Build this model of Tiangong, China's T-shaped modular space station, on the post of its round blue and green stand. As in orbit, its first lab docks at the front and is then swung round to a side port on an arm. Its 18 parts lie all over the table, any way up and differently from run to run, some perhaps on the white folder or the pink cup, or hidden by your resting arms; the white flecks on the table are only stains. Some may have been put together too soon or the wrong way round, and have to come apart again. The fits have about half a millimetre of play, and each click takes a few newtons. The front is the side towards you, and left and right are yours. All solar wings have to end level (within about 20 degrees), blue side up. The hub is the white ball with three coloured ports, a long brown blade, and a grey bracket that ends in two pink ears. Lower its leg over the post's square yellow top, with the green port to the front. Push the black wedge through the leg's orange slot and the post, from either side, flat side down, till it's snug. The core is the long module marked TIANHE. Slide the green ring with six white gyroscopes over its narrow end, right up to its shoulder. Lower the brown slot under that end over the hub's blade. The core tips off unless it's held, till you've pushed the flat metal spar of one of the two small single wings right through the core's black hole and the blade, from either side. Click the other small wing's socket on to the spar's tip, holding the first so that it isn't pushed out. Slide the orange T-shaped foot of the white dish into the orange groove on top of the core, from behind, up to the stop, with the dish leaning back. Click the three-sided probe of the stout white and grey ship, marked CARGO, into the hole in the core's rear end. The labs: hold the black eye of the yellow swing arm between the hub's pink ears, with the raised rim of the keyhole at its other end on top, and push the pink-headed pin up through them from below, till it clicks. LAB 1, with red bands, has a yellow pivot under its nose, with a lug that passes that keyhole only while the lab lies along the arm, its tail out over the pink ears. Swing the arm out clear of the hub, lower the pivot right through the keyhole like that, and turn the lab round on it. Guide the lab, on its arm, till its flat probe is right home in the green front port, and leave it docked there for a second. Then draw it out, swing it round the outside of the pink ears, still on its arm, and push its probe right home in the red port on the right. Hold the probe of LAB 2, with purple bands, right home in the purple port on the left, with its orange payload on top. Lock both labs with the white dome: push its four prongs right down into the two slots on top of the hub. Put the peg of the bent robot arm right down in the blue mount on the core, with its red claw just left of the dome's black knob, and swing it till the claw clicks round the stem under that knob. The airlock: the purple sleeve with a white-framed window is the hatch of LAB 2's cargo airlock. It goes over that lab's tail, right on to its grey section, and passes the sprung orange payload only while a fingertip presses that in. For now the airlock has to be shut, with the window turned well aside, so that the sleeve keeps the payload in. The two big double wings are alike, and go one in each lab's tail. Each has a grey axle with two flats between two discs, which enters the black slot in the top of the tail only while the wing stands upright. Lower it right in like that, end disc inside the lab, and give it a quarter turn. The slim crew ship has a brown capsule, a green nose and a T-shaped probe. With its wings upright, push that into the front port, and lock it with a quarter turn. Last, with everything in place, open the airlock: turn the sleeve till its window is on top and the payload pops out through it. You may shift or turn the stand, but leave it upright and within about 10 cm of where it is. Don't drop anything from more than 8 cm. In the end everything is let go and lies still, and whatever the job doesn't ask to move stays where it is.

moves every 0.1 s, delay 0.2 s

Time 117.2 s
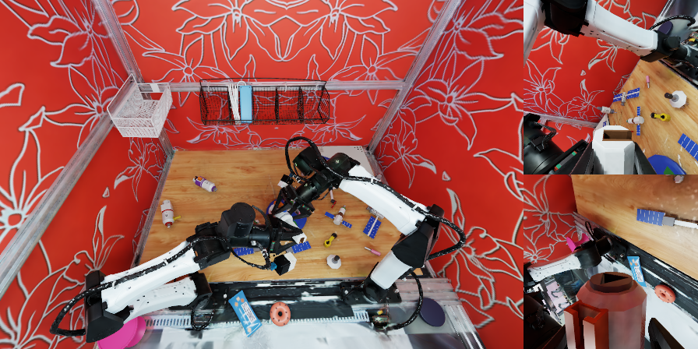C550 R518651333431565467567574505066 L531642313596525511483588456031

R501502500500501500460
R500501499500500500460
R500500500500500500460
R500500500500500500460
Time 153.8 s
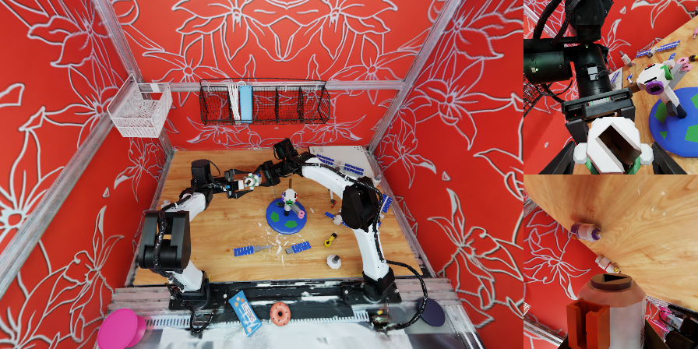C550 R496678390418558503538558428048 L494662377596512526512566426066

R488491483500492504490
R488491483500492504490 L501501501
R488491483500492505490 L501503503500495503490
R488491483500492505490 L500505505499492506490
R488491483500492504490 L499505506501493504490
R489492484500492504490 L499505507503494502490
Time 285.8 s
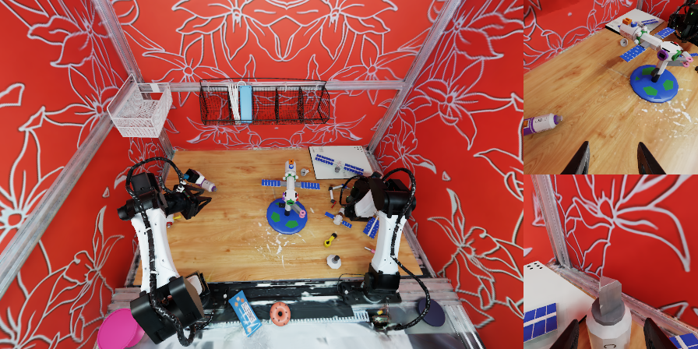C550 R642699407577505564564503423058 L457652353562550560569501428042

R498507504495497500500
R497506504496497500500
R497505503496497499500
R498505503496497499500
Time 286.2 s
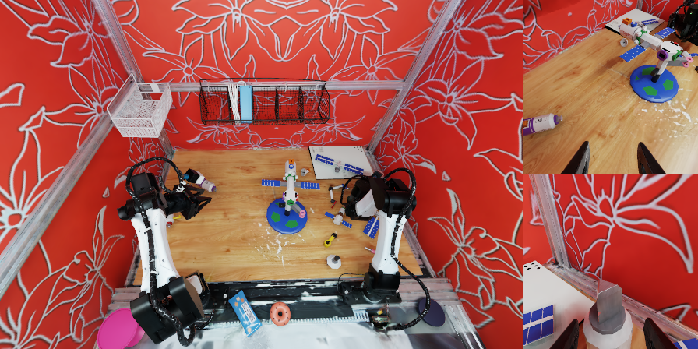C550 R643699407577506564564502423058 L457652353562550560569501428042

R498505502496498499500
R499504501497499500500
R499503501
hold
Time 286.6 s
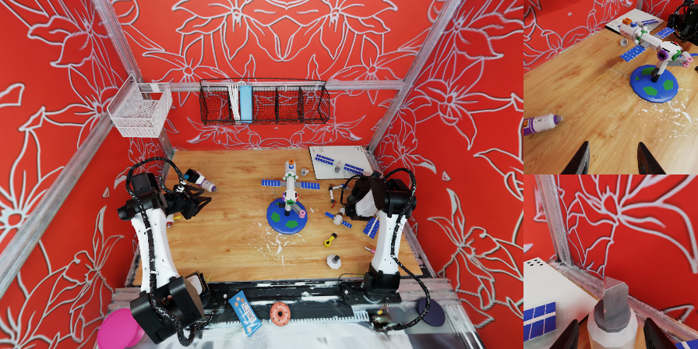C550 R642700408575507565566500425058 L457652353562550560569501428042

hold
hold
R500499500501500500460
R500499500501500500460
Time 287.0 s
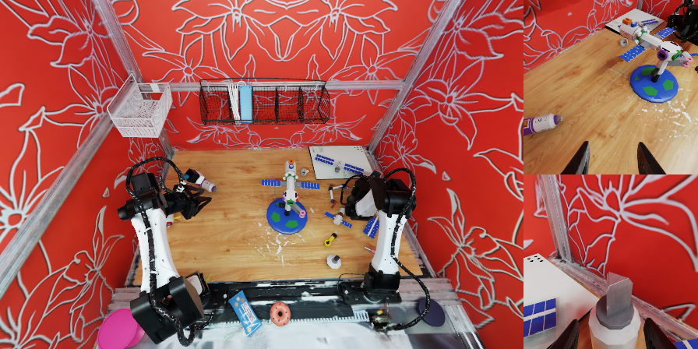C550 R642701408575508566566499425058 L457652353562550560569501428042

R500499500501500500461
R500499500501500500464
R500499500501500500464
R500499500501500500464
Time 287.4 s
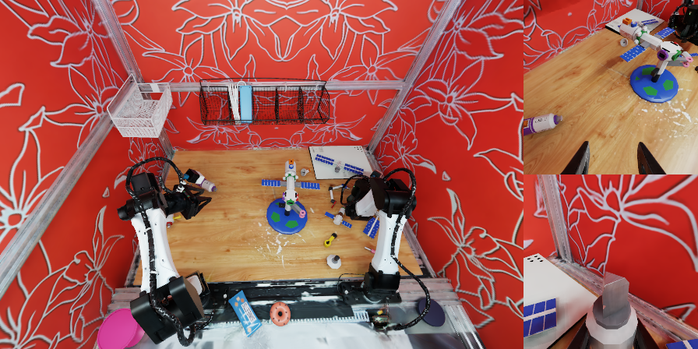C550 R642701408575508566566499425038 L457652353562550560569501428042

hold
hold
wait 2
R499491500
R499483501
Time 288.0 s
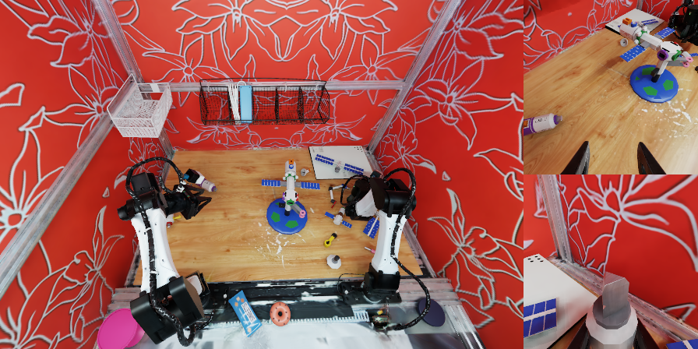C550 R642701408575508566566499425038 L457652353562550560569501428042

R494474506499496499490
R489465510499492498490
R481461520498486496490
R475463528497481494490
R468471535495477492490
R463474539495475491490
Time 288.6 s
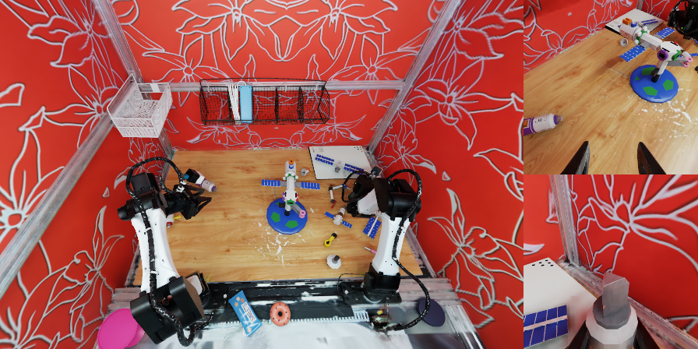C550 R640695411571508570571497429038 L457652353562550560569501428042

R469477529497480493490
R468477529497480492490
R466477530496479491490
R472477525498483492490
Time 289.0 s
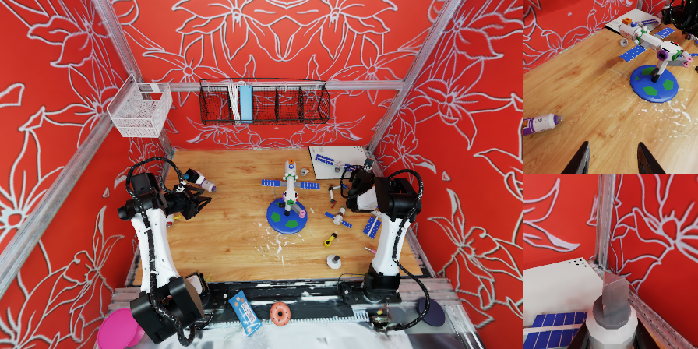C550 R632692421555509583583488446038 L457652353562550560569501428042

R468477526499481491490
R464480527498479490490
R459480531498477488490
R455481533497475487490
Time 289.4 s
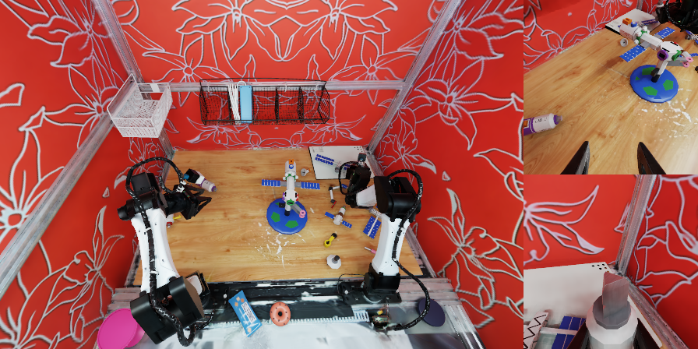C550 R625690428542509590590480461038 L457652353562550560569501428042

R452486530497474486490
R452492527496473486490
R451494524496473485490
R450493522497473485490
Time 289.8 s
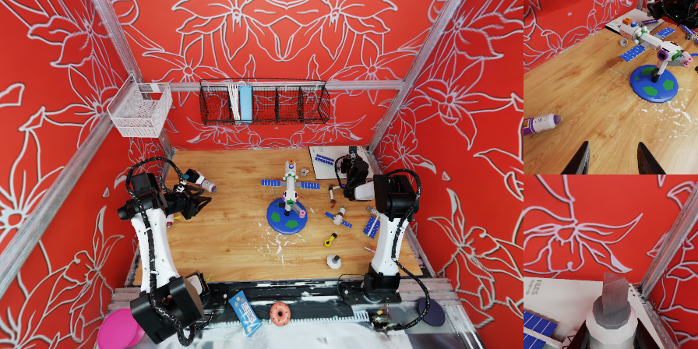C550 R614684437521506597593469482038 L457652353562550560569501428042

R449489519499473485490
R449488517500473486490
R449488514501473486490
R450489512502474486490
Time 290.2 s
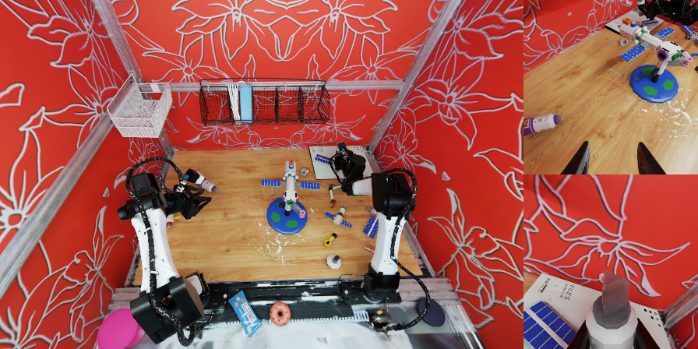C550 R602683444498507600590456505038 L457652353562550560569501428042

R450489508503473486490
R449489506504473486490
R450488502505473486490
R450487500506473486490
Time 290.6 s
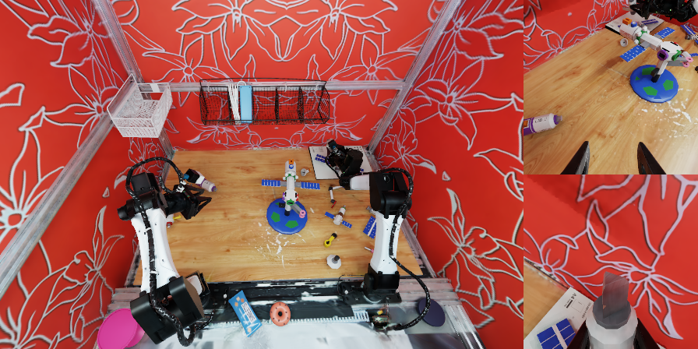C550 R590680449475507597580445525038 L457652353562550560569501428042

R451487497506473486490
R452487496507473487490
R454490494508474487490
R456493492508474487490
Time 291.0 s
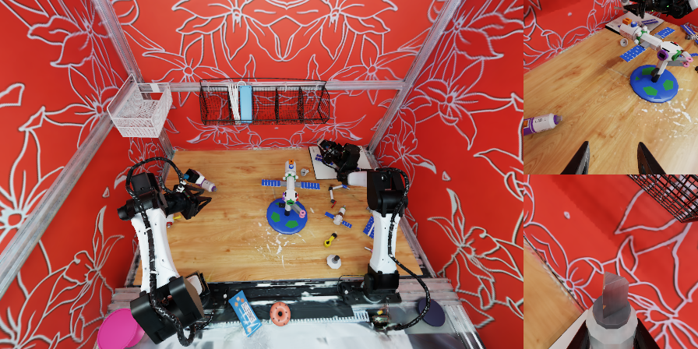C550 R577677450453506588564434538038 L457652353562550560569501428042

R458498491509474488490
R460499490510474488490
R462500488511475489490
R463500486511475489490
